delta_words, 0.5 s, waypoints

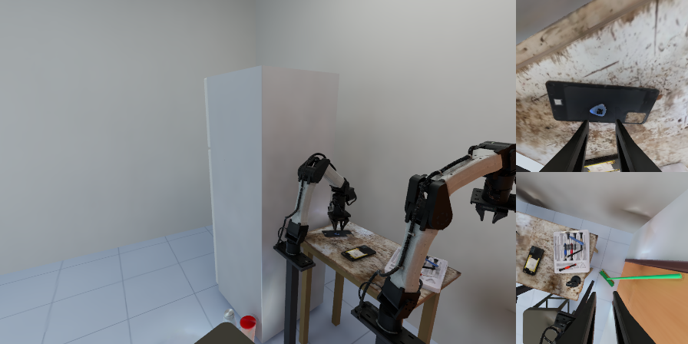R 729 334 726, 29 90 32, 74 0 -67, 23. L 426 612 1203, 4 100 2, 99 -5 14, 35. Camera 648, 0 24 97, 100 0 0

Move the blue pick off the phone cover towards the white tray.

R right 0 close 1 L left 6 down 18 away 1 tipnear 1 ccw 1 tipleft 2 open 1
